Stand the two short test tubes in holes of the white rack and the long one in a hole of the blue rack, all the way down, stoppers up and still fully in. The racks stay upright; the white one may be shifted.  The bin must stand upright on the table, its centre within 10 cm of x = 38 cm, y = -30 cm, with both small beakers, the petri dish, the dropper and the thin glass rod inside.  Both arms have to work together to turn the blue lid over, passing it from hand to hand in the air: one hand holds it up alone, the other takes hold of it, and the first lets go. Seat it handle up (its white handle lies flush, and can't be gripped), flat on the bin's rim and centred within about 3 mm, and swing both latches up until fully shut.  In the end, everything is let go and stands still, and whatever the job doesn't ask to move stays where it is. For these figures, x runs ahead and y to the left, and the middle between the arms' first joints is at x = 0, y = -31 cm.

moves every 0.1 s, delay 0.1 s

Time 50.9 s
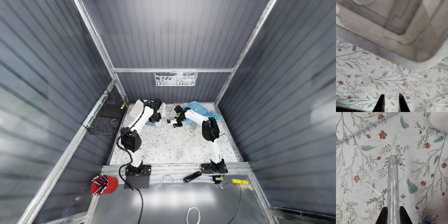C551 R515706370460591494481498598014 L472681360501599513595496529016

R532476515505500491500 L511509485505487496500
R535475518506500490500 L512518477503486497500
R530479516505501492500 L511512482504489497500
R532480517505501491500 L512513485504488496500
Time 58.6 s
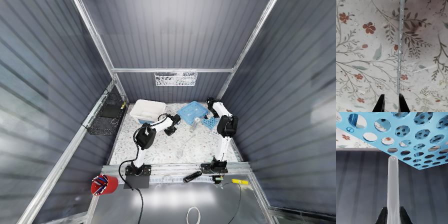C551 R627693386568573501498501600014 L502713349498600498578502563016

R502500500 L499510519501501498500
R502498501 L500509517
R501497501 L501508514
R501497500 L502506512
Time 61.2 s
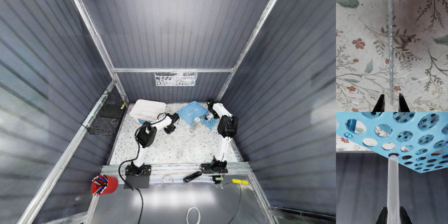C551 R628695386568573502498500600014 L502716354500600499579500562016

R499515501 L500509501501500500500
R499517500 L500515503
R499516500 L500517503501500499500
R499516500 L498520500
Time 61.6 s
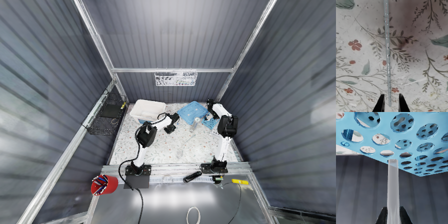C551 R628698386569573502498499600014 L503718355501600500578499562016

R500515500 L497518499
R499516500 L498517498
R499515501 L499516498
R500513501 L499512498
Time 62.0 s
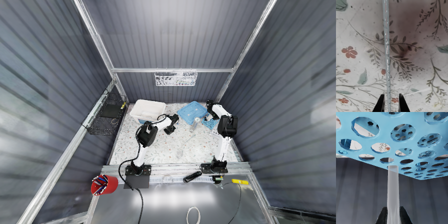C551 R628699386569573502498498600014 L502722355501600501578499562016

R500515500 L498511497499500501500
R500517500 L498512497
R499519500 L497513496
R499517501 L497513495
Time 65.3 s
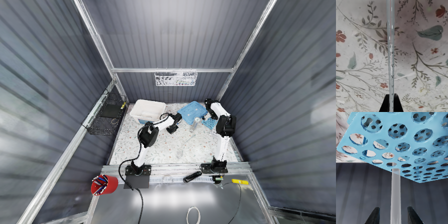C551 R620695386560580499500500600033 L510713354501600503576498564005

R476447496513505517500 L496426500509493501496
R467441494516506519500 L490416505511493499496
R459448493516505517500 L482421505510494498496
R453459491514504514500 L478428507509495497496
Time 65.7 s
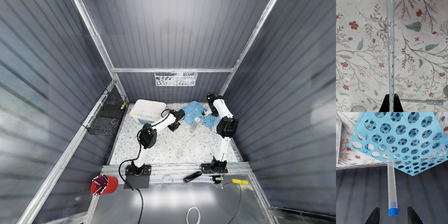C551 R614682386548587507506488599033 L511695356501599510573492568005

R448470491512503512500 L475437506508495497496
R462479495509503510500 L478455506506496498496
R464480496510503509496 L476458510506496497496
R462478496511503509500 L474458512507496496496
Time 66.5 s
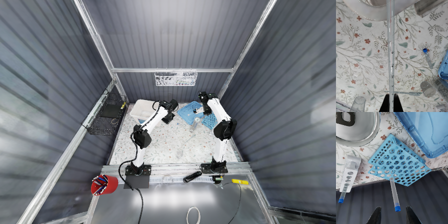C551 R589676383537592516507481598029 L498677363504598517565484575005

R456479495511504509500 L468467518505497493496
R463480495510502508500 L473469516506497493496
R462483495510503509500 L474471515506498493496
R462485495509504509500 L474473515506498493496
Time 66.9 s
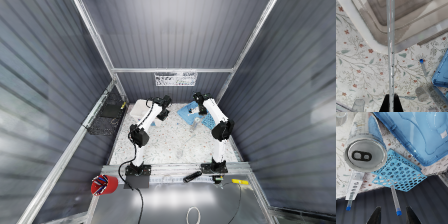C551 R577675382534592520508476597029 L487674369505598517559483579005

R457486495509504510500 L469473519506497493496
R463486496509503509500 L474473516506497494496
R462493498507503509500 L473477518506497495496
R462499499506504508500 L474484518505498495496
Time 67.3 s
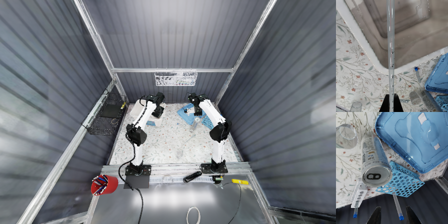C551 R566674380530593523510473596029 L477671375508598519553479582005

R456503500505504509500 L470489522504497495496
R461505502504503508500 L475491520503497496496
R464514504501504507500 L476496523503497497496
R467521505500504506500 L478501524503497497496
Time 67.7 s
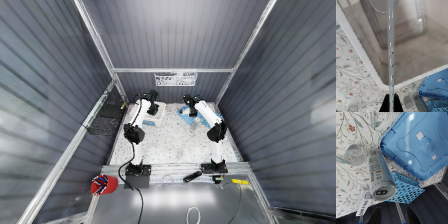C551 R555677379527593525511472595029 L467670381509597521547477585005

R464526506499504506500 L474504526502495497496
R470520504499503506500 L480500523503496498496
R471522507499504506500 L483500522504497498496
R473525508499505506500 L487502518503498499496
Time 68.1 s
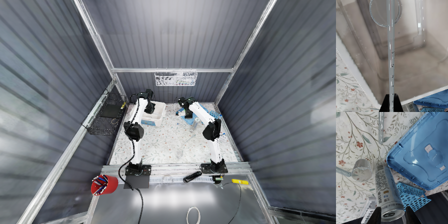C551 R548686380527594519514477596029 L460675387509598519541478589005

R472531509498505506500 L486504520503497499496
R476526506498504505500 L489502518504498499496
R476527506498504505500 L490501516504498499496
R475527507498505505500 L493498514504499499496
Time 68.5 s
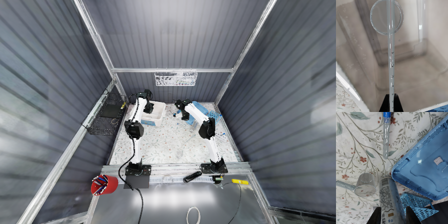C551 R543696381528595513517482597029 L456678390509598518538480590005

R475530507498505505500 L495500513503499499496
R479525504498504505500 L496499513503500499496
R482522501498504505500 L497496510504500499496
R483516503499503505500 L498491507504500499496
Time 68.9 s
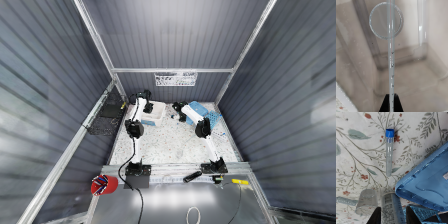C551 R539706382528596508520486597029 L455681392508598517537481591005

R483515504500503505500 L499489506505500499496
R483515504499503505500 L499490506505500499496
R485513502499503504500 L499490506505501499496
R487507502500502504500 L499490505504501499496
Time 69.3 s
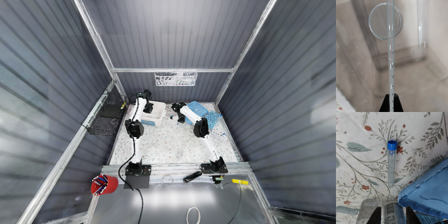C551 R536711384526596507522487597029 L455681393508598518537480591005

R489505499500502503500 L499490504504500499496
R490505498499501503500 L500492503
R490507498499502503500 L500497500
R490509499499502503500 L501497500
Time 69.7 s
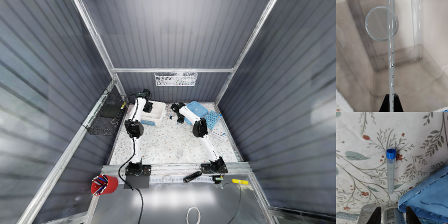C551 R535713384526596506523488597029 L455679394509597521537478590005

R490508499499502503500 L500497499
R490505500500501503500 L500497499
R490502500500501504500 L500498499
R491500499500501504500 L500498499
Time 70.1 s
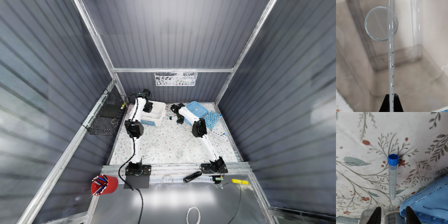C551 R535715384526596504523489597029 L455679394509597521537477590005

R491499500500501504500 L500498499
R491499500501501503500 L500498499
R492499500501501503500 L500499498
R494500499
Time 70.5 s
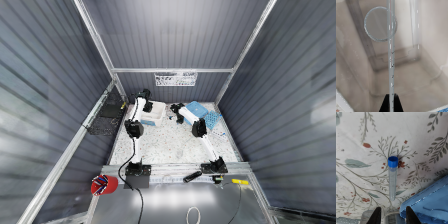C551 R534715384525597505524489597029 L455679394509597522537477590005

R495500499
R497500500
R498500501
hold
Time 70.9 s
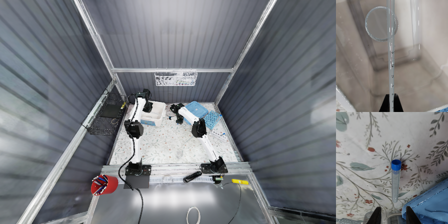C551 R533715384524597504524490596029 L455678394509597521537477590005

hold
hold
hold
hold
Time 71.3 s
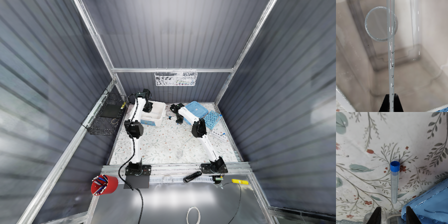C551 R533715384523597505524489596029 L455679394509597521537477590005

L497510507498497501496
L495521513497494501496
L492534519495492501496
L490549521492491502496
L489550521492491502496
L489550519492491503496
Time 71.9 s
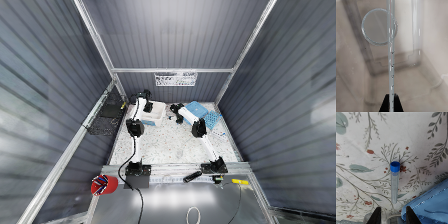C551 R533715384523597505524489596029 L454688398508598517532481593005

L489547517493491503496
L490544514494491503496
R500505503 L490549507492491504496
R499511505 L490550504491491504496
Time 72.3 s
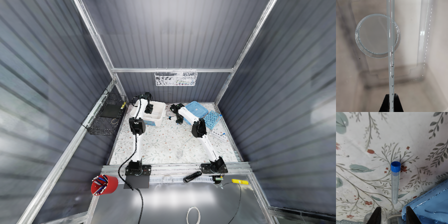C551 R533716384523597505524490596029 L452698403506599513526486596005

R499515507 L491551501490492504496
R500514506 L491544499491493504496
R500517505 L490539495492494504496
R500517505 L489534493493495504496
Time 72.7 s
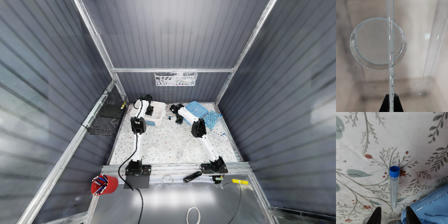C551 R532718385523597505524489596029 L452708403504600508521491597005

R501517505 L488531493493496503496
R502518503 L489522496496496503496
R502517503 L490516497497496503496
R502516503 L491517495496497503496
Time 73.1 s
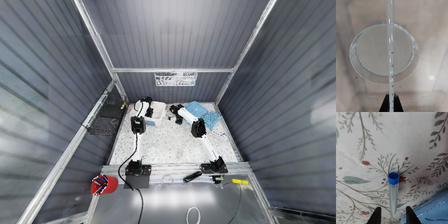C551 R532720385523597505524489596029 L450715402503600504519496598005

R503516503 L492513495497497503496
R503516502 L492514494497497503496
R503516502 L491514493496497503496
R503513502 L492508495497497503496
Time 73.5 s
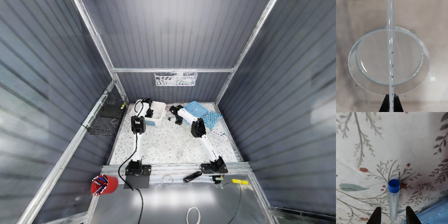C551 R532723385523597505524489596029 L449719400503600501519498598005

R503510503 L492503498499497503496
R503509502 L493503497498498503496
R503508502 L493503496498498503496
R504507502 L493501496498498503496
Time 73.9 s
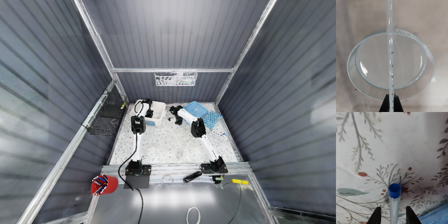C551 R531724385523597506525489596029 L449720401503600502518498598005

R504507501 L493501496498498502496
R503507501 L494501496498498502496
R502506500 L494501496498498502496
R502505500 L496501496498498502496
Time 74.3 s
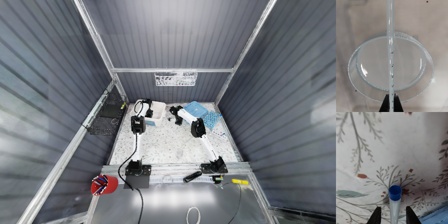C551 R531725385523597505524489596029 L448720401502600502517498598005

L498501496
L500501496
R501498501 L500501498
R501498501
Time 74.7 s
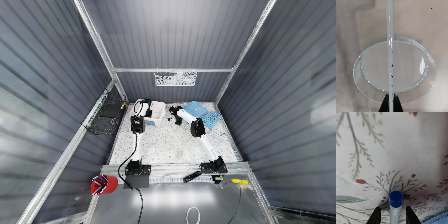C551 R531726385523597505524490597029 L447720400500600501516499599005

R501498501
hold
R501498501
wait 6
R499498500500501500479 L501501500500501500514
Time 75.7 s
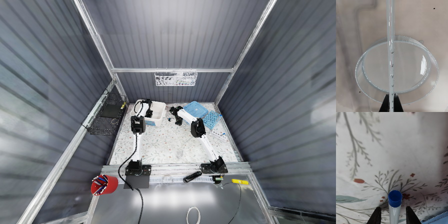C551 R532726386524597505524489597029 L447720400500600500516500599005

R499498500500501500479 L501501500500501500513
R499499500500501500490 L501501500500501500510
R500502498
R500503498
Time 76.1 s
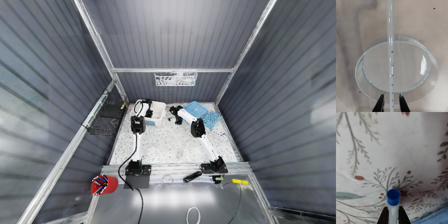C551 R532725386523597505524489596012 L447720400500600500516500599016

R500503499
R500503499500500500505 L500492496498501500500
L498484491496502501500
R500492499 L499471495498507501500
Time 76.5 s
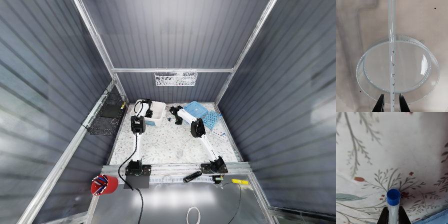C551 R532725386524597505524490597012 L447718399500600499516501599016

R500482499501501500500 L500465499501512502500
R501469502507508500500 L503463503504518503500
R501458505513513501500 L506467502504522504500
R505448502517518501500 L510467501506525504500
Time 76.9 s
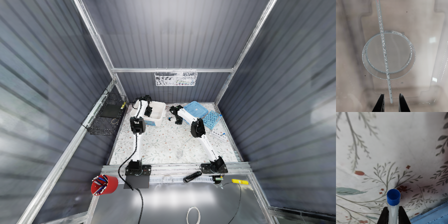C551 R533723386525597505529487595012 L447703402499600508528493596016

R508434500521520503500 L516468500506527504500
R510425497525521504500 L520468496506529504500
R510426495527521504500 L522456496510529503500
R511433493527521504500 L522451492511529503505
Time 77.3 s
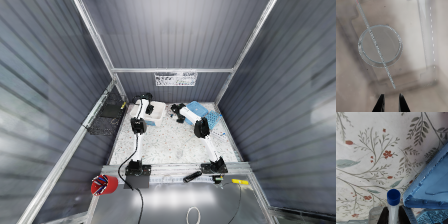C551 R538706383529595515547472584012 L452697401499599512552490585016

R512440492527522504500 L522448488512529503505
R515445491526522504500 L522452485512529503500
R518446491527521505500 L523458483511529503500
R521447492528520505500 L523463483511529503500
